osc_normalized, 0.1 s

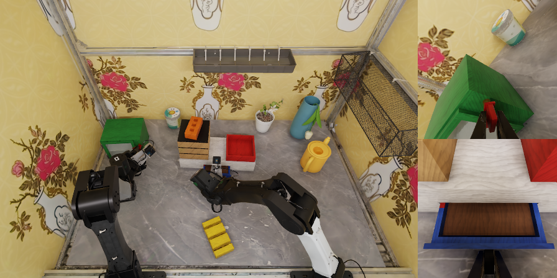R 382 32 25, 74 -5 -67, -7 -100 0, 10. L 483 365 104, 97 -4 -22, -20 -58 -79, 11. Camera -130 61 894, 65 0 -76, 0 -100 0

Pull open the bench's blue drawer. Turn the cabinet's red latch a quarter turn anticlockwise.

[-0.068, 0.003, 0.000, 0.000, 0.008, -0.001, 0.89, 0.000, 0.000, 0.000, -0.292, 0.014, 0.067, 0.77]
